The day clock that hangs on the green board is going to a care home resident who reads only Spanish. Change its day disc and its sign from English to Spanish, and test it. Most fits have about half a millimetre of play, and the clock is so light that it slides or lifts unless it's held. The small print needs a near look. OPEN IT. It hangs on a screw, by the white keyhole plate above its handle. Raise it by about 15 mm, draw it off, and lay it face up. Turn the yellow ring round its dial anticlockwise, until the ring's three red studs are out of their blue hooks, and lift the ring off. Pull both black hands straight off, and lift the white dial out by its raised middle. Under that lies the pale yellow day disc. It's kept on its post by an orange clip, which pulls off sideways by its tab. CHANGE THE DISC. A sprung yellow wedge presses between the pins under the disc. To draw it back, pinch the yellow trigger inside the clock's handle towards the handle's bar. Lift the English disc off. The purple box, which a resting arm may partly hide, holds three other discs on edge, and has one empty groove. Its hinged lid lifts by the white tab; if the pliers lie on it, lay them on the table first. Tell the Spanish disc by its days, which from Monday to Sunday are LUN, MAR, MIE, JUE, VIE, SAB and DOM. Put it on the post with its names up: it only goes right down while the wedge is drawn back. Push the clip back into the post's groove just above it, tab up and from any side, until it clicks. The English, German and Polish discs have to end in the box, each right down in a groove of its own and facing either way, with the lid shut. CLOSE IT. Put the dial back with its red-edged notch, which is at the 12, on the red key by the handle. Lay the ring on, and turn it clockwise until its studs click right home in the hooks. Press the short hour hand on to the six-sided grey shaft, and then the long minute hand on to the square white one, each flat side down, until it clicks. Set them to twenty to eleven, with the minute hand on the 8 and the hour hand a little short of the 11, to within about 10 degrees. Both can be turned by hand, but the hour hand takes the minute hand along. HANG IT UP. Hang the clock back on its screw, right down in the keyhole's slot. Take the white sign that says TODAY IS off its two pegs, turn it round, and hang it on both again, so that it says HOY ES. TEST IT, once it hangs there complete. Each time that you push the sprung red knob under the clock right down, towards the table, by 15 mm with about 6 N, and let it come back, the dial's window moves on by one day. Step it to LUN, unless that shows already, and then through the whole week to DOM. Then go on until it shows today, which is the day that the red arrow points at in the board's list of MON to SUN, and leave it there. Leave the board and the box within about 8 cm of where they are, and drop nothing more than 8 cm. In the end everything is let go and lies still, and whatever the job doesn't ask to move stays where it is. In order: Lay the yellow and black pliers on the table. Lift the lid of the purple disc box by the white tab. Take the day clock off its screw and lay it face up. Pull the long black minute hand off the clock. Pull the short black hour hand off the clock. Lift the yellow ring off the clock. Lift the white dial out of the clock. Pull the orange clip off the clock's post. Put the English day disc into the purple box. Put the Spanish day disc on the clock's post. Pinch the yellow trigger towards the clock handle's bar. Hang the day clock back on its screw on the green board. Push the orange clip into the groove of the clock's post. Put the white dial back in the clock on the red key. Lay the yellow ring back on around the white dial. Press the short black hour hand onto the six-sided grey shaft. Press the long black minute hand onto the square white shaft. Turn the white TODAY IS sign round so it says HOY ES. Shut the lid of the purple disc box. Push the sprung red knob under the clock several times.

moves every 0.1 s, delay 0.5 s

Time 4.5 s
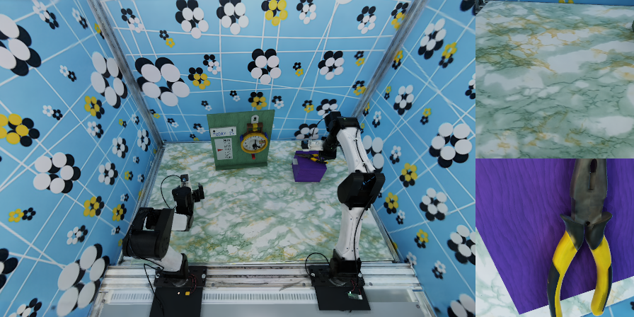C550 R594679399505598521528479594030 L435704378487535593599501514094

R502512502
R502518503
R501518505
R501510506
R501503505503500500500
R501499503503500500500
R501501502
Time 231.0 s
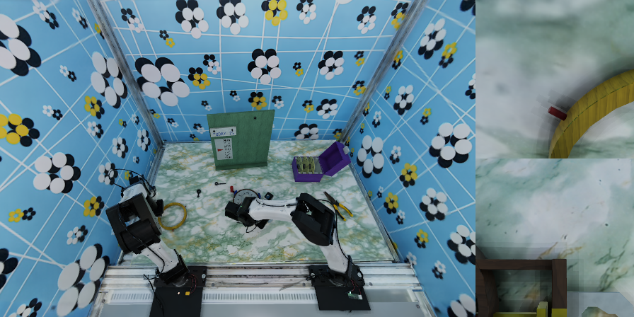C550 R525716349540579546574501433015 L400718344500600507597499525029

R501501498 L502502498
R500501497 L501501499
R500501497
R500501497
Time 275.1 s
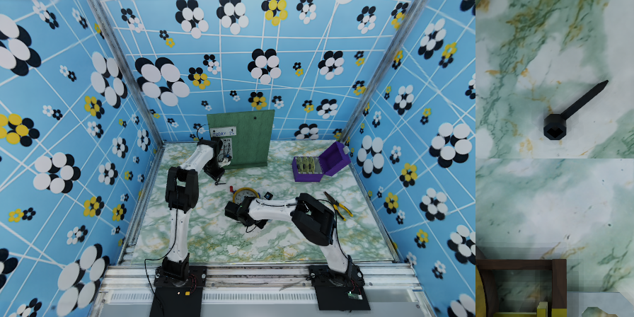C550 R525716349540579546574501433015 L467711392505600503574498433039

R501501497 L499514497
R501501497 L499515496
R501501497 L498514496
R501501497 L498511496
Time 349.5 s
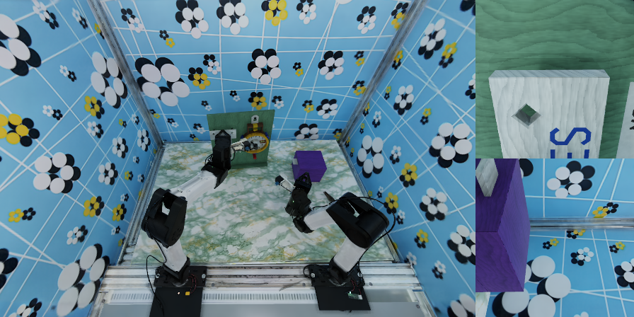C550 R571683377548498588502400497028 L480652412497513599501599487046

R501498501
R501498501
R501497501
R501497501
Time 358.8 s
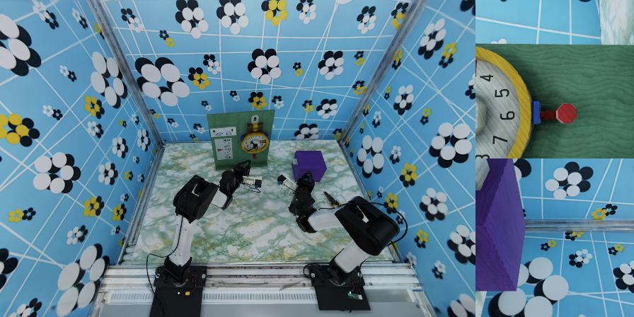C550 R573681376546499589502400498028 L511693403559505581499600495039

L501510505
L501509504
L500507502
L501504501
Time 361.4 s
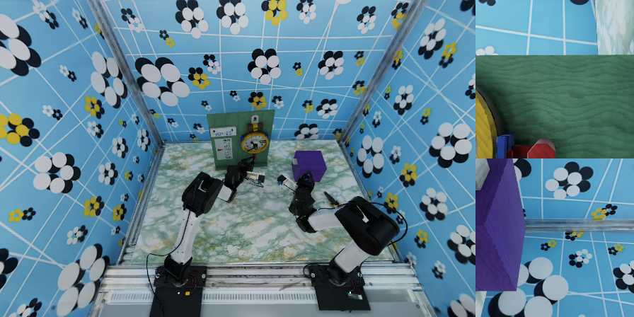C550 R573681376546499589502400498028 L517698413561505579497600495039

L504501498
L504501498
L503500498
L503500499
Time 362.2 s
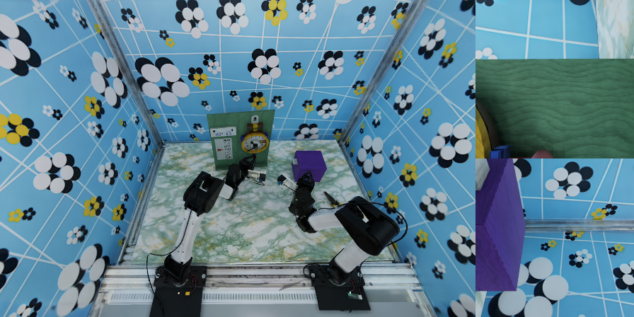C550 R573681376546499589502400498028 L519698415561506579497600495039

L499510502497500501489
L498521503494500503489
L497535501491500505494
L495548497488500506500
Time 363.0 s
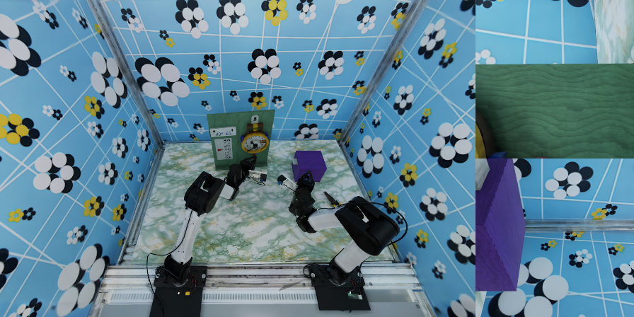C550 R573681376546499589502400498028 L520698415561506579497600495029

L490581487477500512500
L490580487477500512500
L490579486476500512500
L490579486476500513500
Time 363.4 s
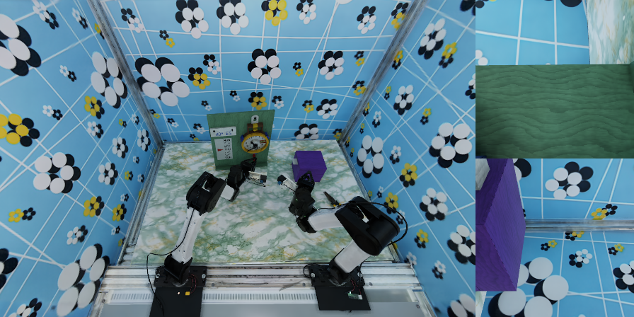C550 R573681376546499589502400498028 L520702415561507579497600494029

L490579486476500513500
L490579487476500513500
L490579486476500513500
L490579486476500513500
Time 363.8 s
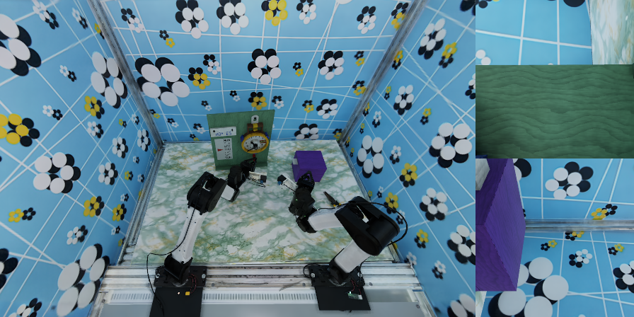C550 R573681376546499589502400498028 L520702415561505579498600496029

L490579486476500513500
L489579487476500513500
L489579487476500513500
L490579486476500513500
L490579486476500513500
L500500500500500500500
hold
L499505500
L499506499
L499507499
L499507499
L497492500499500500500
L496476500
L496476500500500500500
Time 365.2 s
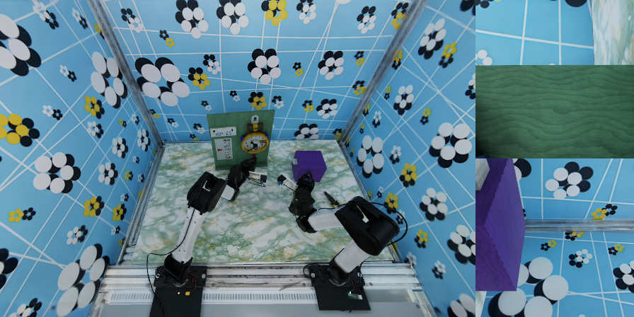C550 R573681376546499589502400498028 L520701416561504579498600496029

L497474499
L496495498498500501500
L496518496493500503500
L495534495490500505500
L495536495490500505500
L493550493486500507500
L492565490483500509500
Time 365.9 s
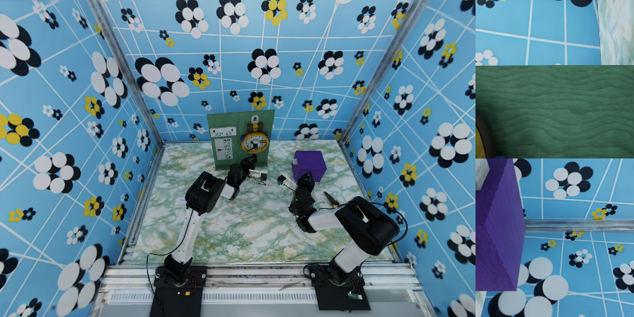C550 R573681376546499589502400498028 L520698416561504579498600496029

L491579488479500511500
L492575488480500511500
L491568488481500510500
L491570487480500511500
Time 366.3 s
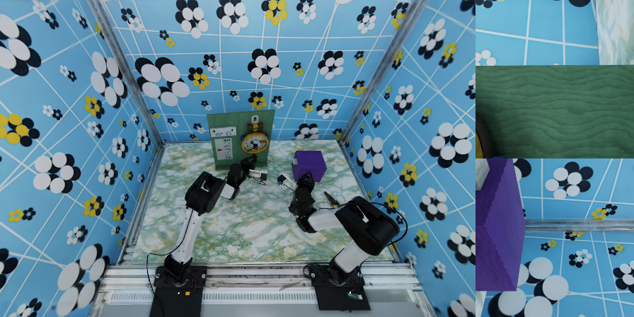C550 R573681376546499589502400498028 L520699416561505579497600495029

L491571487479500511500
L491571487479500511500
L491571487479500511500
L491571487479500511500
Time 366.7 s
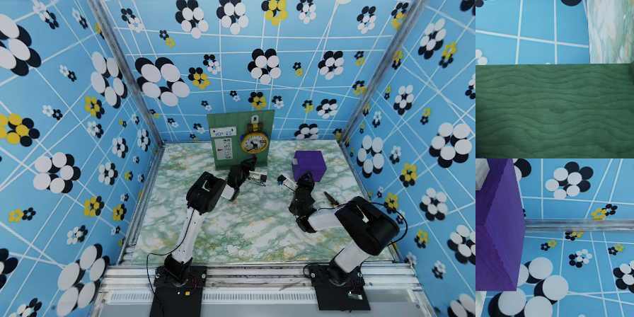C550 R573681376546499589502400498028 L520702416560507579497600494029

L491571487479500511500
L491571487479500511500
L491571488479500511500
L490571488479500511500
L491571488479500511500
L491571487479500511500
L491571487479500511500
L491571487479500511500
L491571487479500511500
L491571487479500511500
L500500500500500500500
hold
L500503500
L499503500
L498487500501500499500
L497471500503500498500
L497471500503500498500
L497471500503500498500
L497492498499500500500
L496513497494500502500
L495530496491500504500
L495532495490500505500
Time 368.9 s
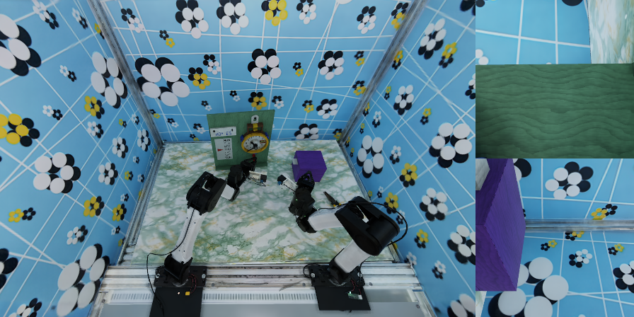C550 R573681376546499589502400498028 L520701416560506579497600495029

L494547493487500507500
L493562491483500509500
L491576489480500510500
L492573489480500510500
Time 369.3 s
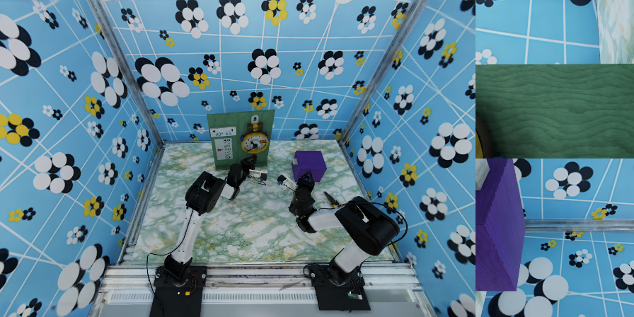C550 R573681376546499589502400498028 L520698416560505580498600496029

L492569488481500510500
L493550491484500508500
L494534494488500506500
L496510496494500503500
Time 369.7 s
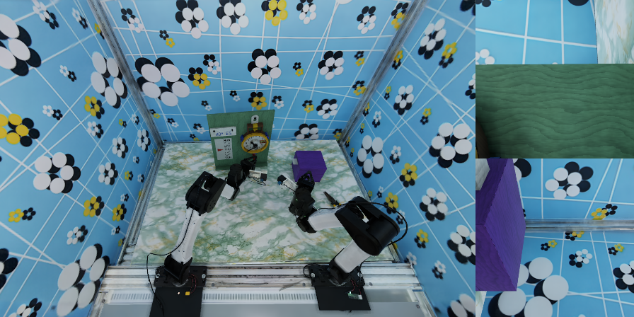C550 R573681376546499589502400498028 L520699416560505580497600495029

L498486498499501499500
L498478499501501498500
L498470499503500497500
L498471499503500497500
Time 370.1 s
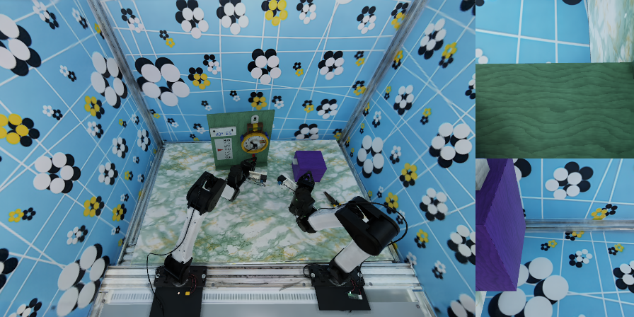C550 R573681376546499589502400498028 L520702416560506580497600495029

L497476499503500498500
L497496498498500500500
L496514497494500502500
L495529495491500504500
L496533495490501505500
L494547493486501507500
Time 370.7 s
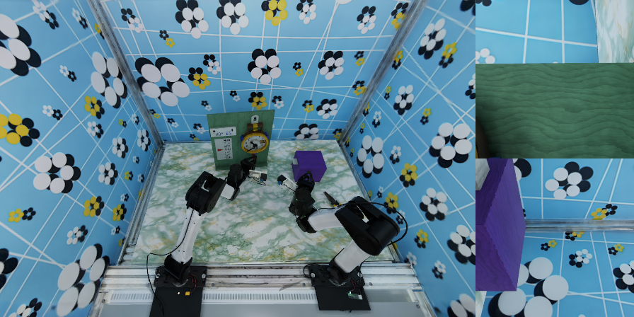C550 R573681376546499589502400498028 L520699416560505580497600496029

L493562491483500509500
L492576488480500510500
L492574488480500510500
L491571488480500510500
L493550491484500508500
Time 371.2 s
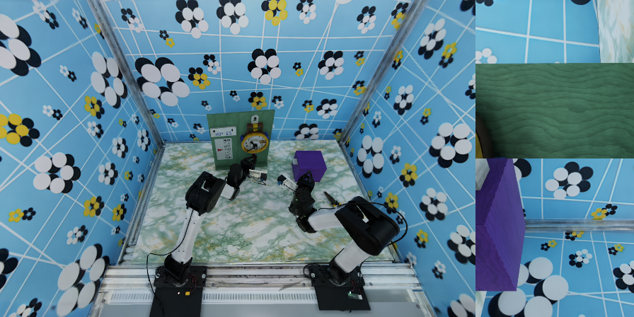C550 R573681376546499589502400498028 L520698416560505580498600496029

L495534494488500506500
L496509496494501503500
L497485498499501499500
L498477499501501498500
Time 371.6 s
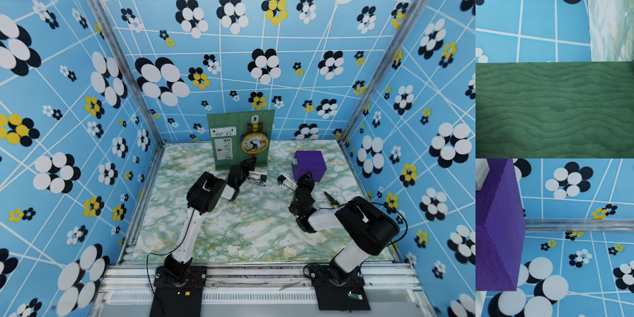C550 R573681376546499589502400498028 L520702416560506580497600495029

L499470499503501497500
L499472498503501497500
L499477498502501498500
L498496497498501500500
L497513496494501502500
L496529495491501504500
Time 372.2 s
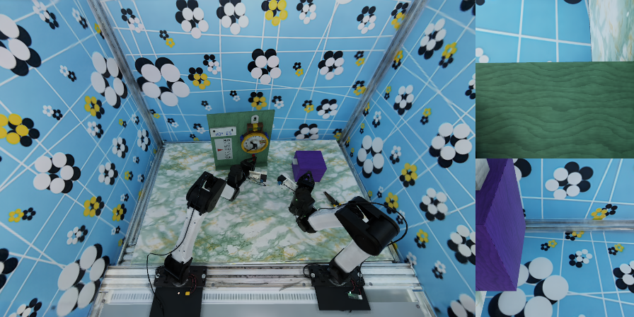C550 R573681376546499589502400498028 L520701416560506580497600495029

L496531495490501504500
L495543492488501506500
L494554490485501507500
L493565488483501508500
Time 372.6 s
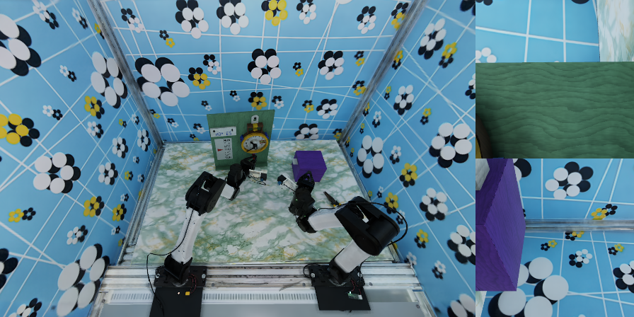C550 R573681376546499589502400498028 L520699416560505580497600496029

L493567487482501509500
L494550490486501507500
L496534493489501505500
L497509496494501502500
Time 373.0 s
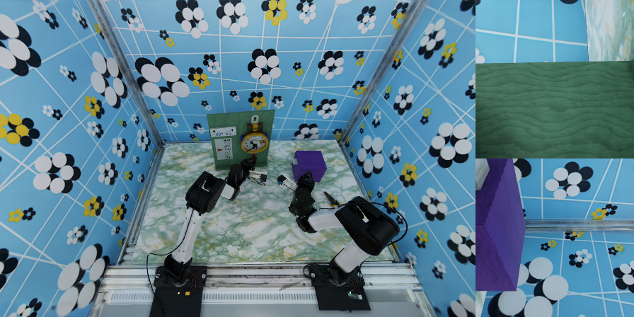C550 R573681376546499589502400498028 L520702416560509580496600493029

L498485498500501499500
L499478498502501498500
L499470499504501497500
L499474498503501497500
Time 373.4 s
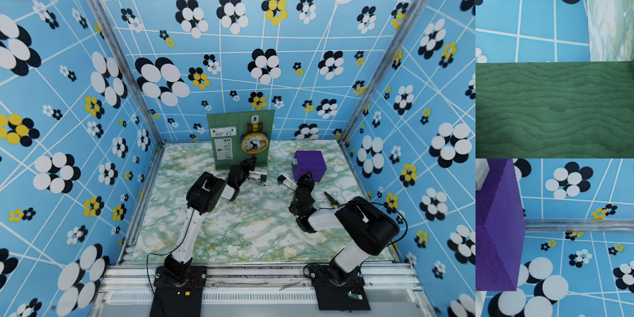C550 R573681376546499589502400498028 L520702416560507580496600494029

L498481498501501498500
L498488498
L498491498499501499500
L498494498
L498494498
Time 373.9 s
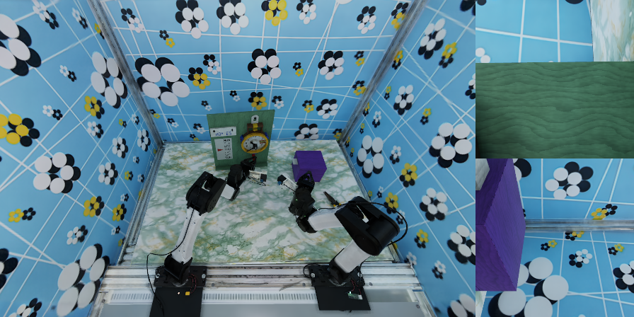C550 R573681376546499589502400498028 L520700416560506580497600495029

L498493498
L498493497
L499493497
L499493497
L498493497
L499493497
L500494497
L500494499
L500496499
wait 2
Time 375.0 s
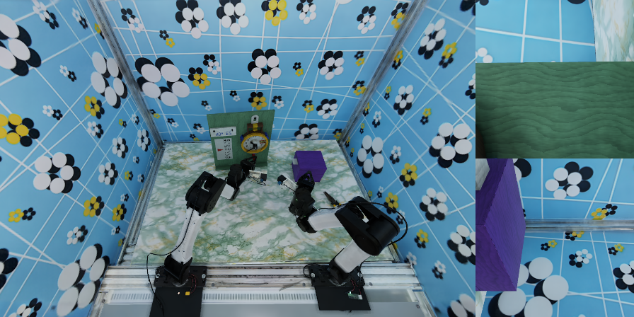C550 R573681376546499589502400498028 L520700416560506580497600495029

hold
hold
hold
L498515499496499503500
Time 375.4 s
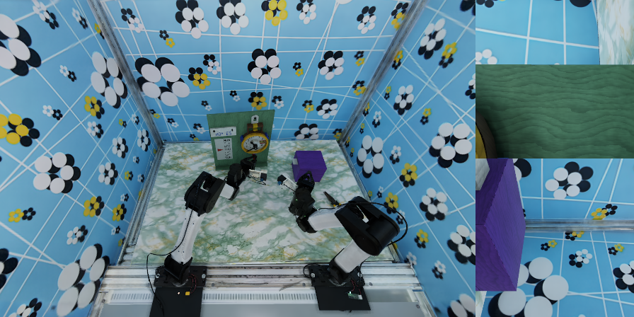C550 R573681376546499589502400498028 L520698415561505579498600495029

L498531498493499505500
L497540497491499506500
L496554495487499508500
L495568492484499510500
L493583490480499512500
L493581490481499511500
L494578491481499511500
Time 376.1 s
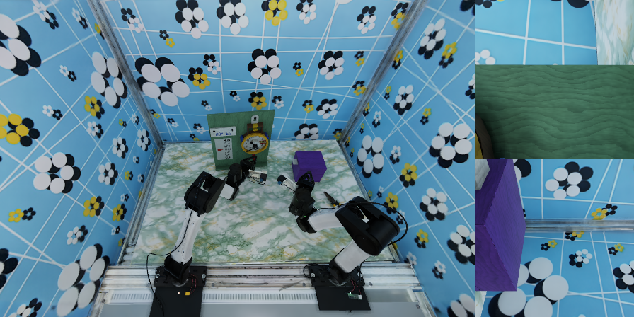C550 R573681376546499589502400498028 L520698415561506579498600494029

L494572490483500510500
L495572490482500511500
L495572490482500511500
L495571490482500510500
L495572490482500510500
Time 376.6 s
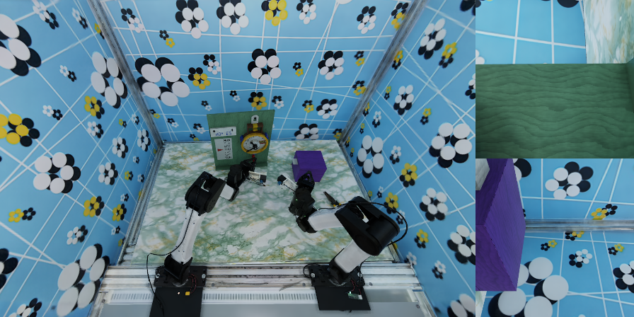C550 R573681376546499589502400498028 L520702415561509579496600492029

L495572490482500511500
L497556492486500509500
L499540495489500507500
L500517497494500504500
L502494500499500501500
L502480501503500499500
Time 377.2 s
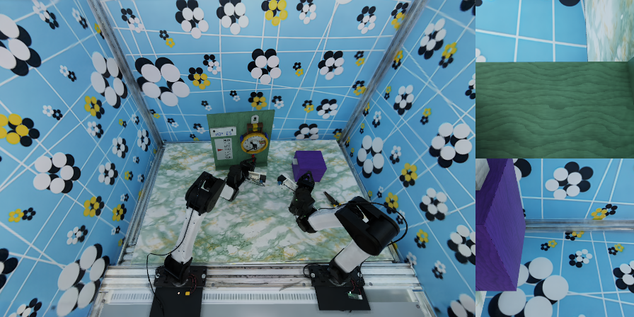C550 R573681376546499589502400498028 L519702415561508579497600492029

L503466502506500497500
L502472502506500498500
L502479501504500498500
L502500500500500501500
L501517498496500503500
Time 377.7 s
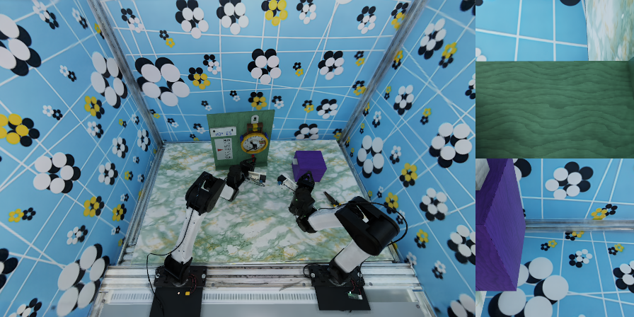C550 R573681376546499589502400498028 L519702415561508579497600492029

L500530497493500504500
L500531497493500504500
L499541496491500505500
L498554493488500507500
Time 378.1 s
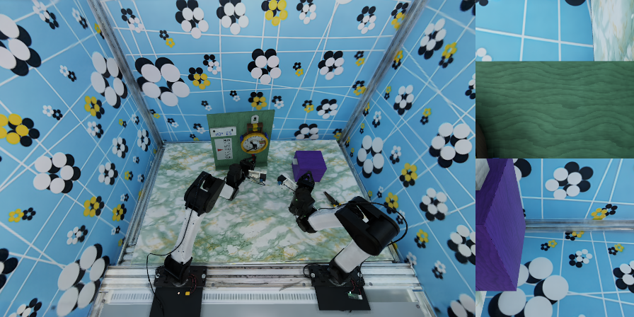C550 R573681376546499589502400498028 L519699415561507579497600493029

L497569491485500509500
L496571491484500510500
L498556493486500508500
L499540496489500507500
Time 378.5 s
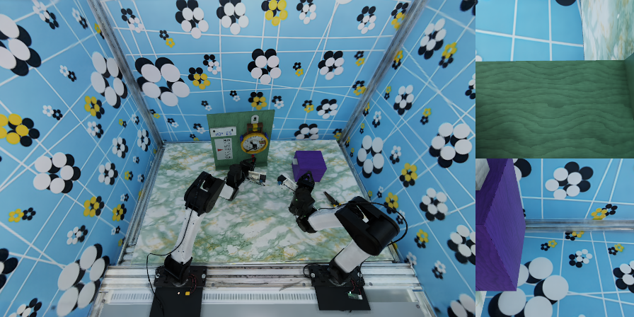C550 R573681376546499589502400498028 L519702415560510579496599490029

L501517498494500504500
L502494501500500501500
L503480502503500499500
L503466503506500497500
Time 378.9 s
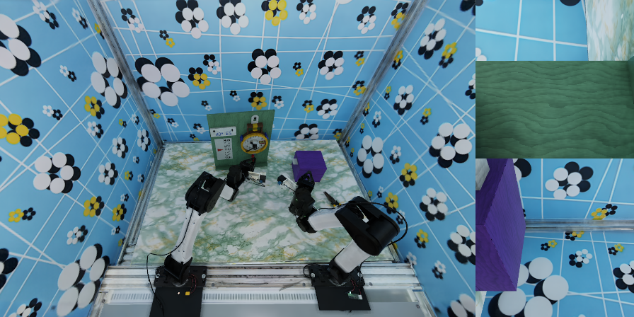C550 R573681376546499589502400498028 L519702415561508579497600493029

L503472502505500498500
L503479502504500498500
L502499501500500501500
L501515499497500503500
L501529498494500504500
